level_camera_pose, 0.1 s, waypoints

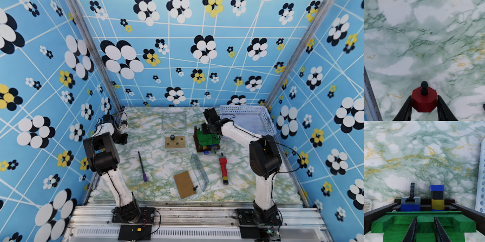R 158 792 590, -10 83 55, 99 0 17, 23. L -380 853 532, 5 96 26, 98 0 -19, 29. Camera 896, 0 77 64, 100 0 0
R540698397490583555599500517023 L405713383505596526598500481029

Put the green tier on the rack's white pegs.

R540697398492582556599500514000 L405713383505596526598500481000
